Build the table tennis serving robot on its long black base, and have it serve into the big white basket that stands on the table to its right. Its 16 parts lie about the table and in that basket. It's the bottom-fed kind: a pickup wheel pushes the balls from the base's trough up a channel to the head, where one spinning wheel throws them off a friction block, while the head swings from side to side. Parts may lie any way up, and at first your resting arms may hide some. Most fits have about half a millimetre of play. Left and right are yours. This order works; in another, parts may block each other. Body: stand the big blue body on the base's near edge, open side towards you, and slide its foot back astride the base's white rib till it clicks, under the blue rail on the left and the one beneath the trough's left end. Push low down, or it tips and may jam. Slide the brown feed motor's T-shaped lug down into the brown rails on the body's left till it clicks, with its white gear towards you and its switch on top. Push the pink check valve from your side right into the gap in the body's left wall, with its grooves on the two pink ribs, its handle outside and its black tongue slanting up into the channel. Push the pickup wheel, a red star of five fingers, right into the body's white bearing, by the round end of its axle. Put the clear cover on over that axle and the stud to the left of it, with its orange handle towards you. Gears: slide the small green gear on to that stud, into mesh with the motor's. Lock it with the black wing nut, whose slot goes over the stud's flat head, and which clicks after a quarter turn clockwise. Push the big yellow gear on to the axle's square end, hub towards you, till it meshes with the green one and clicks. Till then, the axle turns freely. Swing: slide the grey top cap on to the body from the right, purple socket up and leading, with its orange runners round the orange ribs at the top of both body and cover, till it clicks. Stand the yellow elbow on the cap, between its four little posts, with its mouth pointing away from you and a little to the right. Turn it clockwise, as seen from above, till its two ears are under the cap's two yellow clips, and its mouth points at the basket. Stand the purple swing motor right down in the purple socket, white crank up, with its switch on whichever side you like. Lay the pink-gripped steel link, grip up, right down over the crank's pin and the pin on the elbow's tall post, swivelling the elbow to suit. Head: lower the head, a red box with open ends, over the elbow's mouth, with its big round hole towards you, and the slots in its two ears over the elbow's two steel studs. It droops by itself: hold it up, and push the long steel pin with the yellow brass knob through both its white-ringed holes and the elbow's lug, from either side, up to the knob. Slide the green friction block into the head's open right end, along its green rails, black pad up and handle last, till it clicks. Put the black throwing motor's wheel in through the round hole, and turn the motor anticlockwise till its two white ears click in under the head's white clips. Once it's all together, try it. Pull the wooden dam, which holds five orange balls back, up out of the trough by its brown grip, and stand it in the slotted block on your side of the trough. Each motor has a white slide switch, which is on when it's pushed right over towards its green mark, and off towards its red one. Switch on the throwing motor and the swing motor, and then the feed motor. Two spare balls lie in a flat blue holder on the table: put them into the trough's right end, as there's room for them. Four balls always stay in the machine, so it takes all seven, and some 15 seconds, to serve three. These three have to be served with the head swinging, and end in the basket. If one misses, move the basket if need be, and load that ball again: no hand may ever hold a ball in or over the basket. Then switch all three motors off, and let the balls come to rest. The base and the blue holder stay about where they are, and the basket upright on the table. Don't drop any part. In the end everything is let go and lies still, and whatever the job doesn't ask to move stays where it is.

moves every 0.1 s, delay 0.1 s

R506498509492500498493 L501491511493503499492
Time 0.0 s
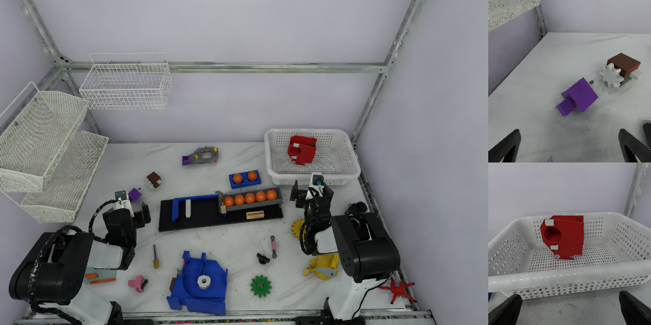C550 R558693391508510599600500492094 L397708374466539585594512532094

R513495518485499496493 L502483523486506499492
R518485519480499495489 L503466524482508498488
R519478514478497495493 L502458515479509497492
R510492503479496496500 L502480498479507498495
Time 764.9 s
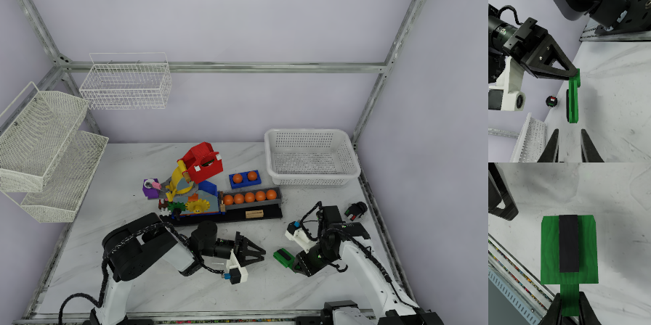C550 R537705319452588501574540554016 L518704324599511491486590458019

R497497501502499502490
R497497501502499502490
R497497500
R497497500
R498497500
R498498500
R498498499
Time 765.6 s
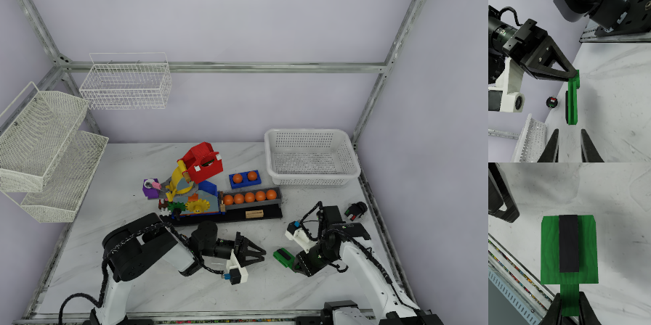C550 R537705319451587501574540554016 L518703324599511491486590458019

R498498500
R498498500
R498498500
R498498499
R498498500
R498498500
R499499500
R499499500
hold
L505501500
L509502500
L511503500499500500500
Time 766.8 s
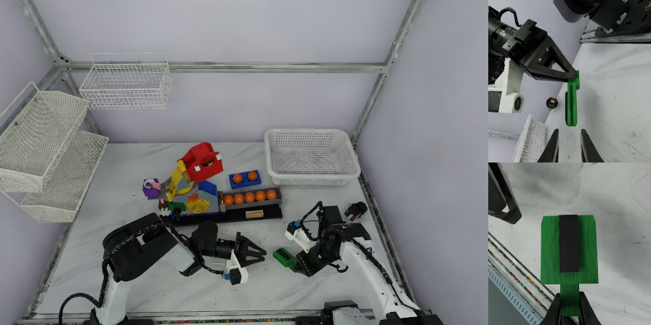C550 R536705319451587501573541554016 L519703324599510490486590458019

L510504501
L509504503498499500500
L508503503
L509502504
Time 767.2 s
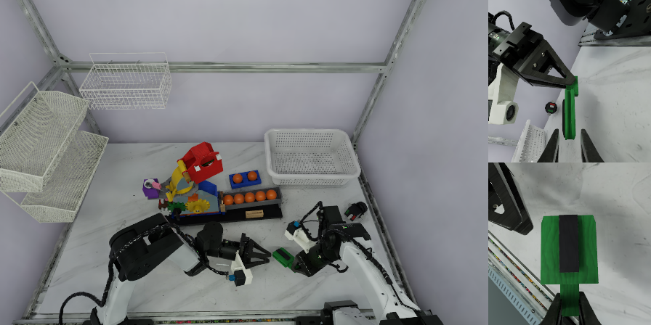C550 R536705319450587501573541555016 L522704323599510488486590459019

L507502503498498501500
L504501504498498501500
L501502504497498501500
L500504504497498502500
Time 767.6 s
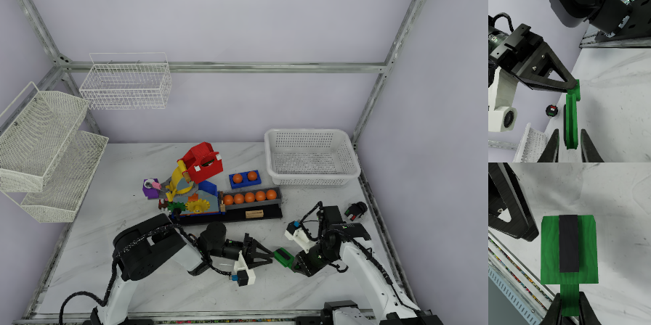C550 R536705319450587501573541555016 L524704322599509486486590460019

L500504504497497502500
L500503505497497501500
L500503505497497502500
L500503504497498501500
L500503504498497501500
L500502504498497501500
L500502504498497501500
L499502504498498501500
L499502504498498501500
L500502504498498501500
L500502505498497501500
L500502505498497501500
L500502505498497501500
L499502504498497501500
L499502504498497501500
L499502504498497501500
L499502504498497501500
L499502504498498501500
L499502503498498501500
L499502502
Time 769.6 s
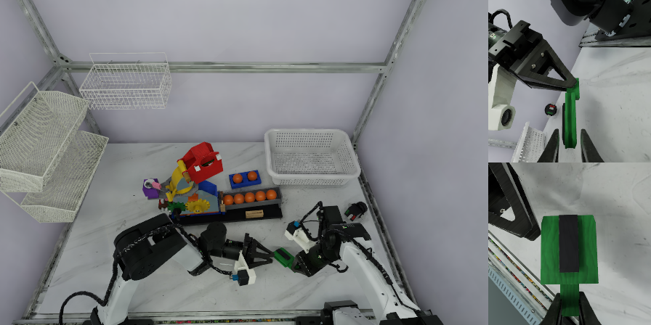C550 R536705319450587501573541555016 L524704323599509487486590458019

L499502503
L499502502
L499502502
L499502502
L499502502
L499502502
L499502502
L499502501
hold
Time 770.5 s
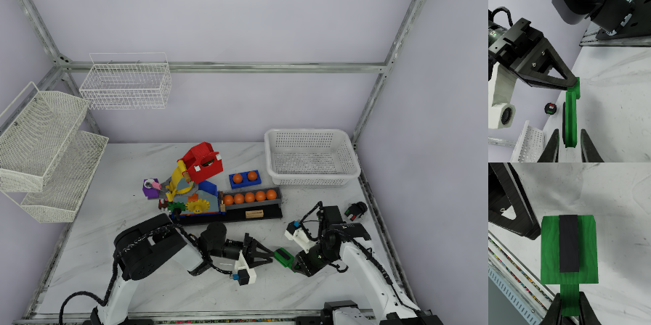C550 R536705319450587501573541555016 L524704323599510488486589457019

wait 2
L504502499
L508502498
L508501499
L511499499
L511499499
L511500499
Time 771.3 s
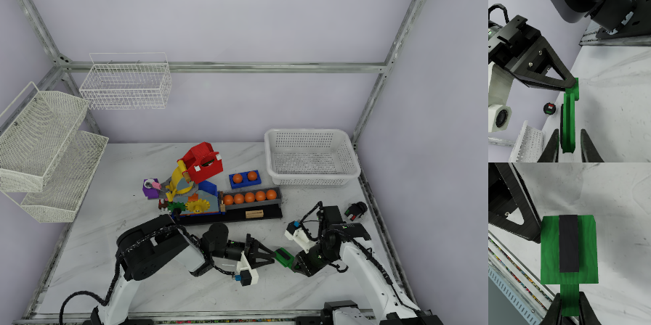C550 R536705319450587501573541555016 L527705323599509489487589457019

L511501499
L511501499
L512501499
L509501499
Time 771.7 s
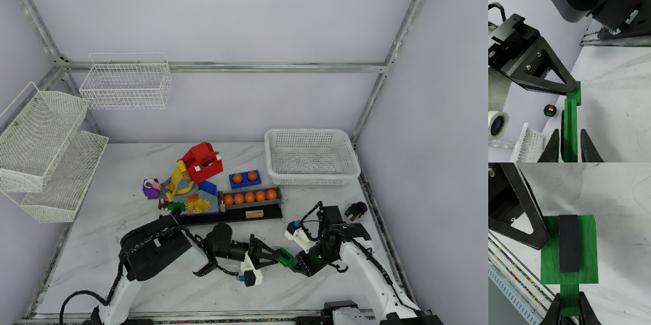C550 R536705319450587501573541555016 L529705323599509489487590458019

L506501499
L503501500
L503500500
L502500500
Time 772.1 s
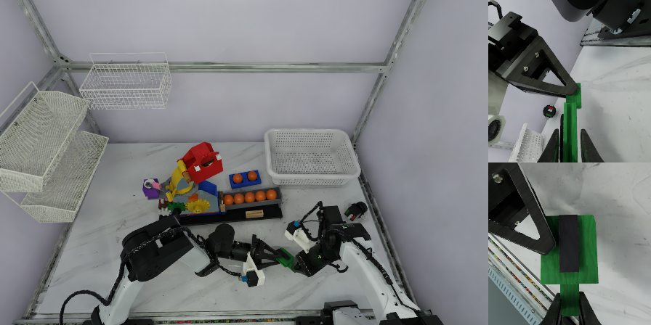C550 R536705319450587501573541555016 L530705323599510489486589457019

L502500499
L502499499
L502499499
L502499499
L502499499
L502499499
L502499500
hold
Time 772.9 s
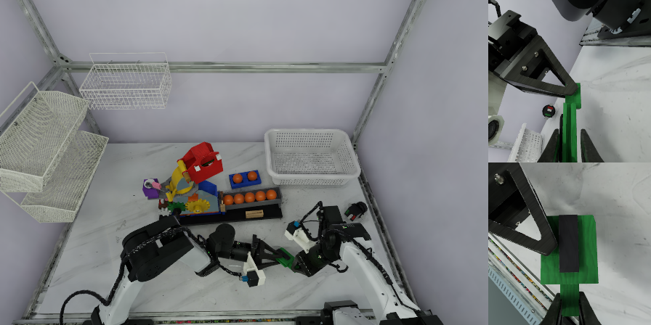C550 R536705319450587501573541555016 L531706323599510489486589457019

L501499500500500500481
L500500500500500500481
L500499500500500500489
L500499500500500500489
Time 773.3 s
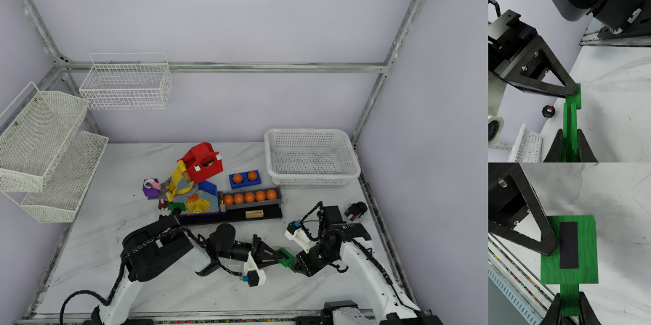C550 R536705319451587501573541555016 L531706323599510488486589457012

L500499500500500500489
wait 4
R499500500500500500514
R499500500500500500513
R499500500500500500511
L500498500
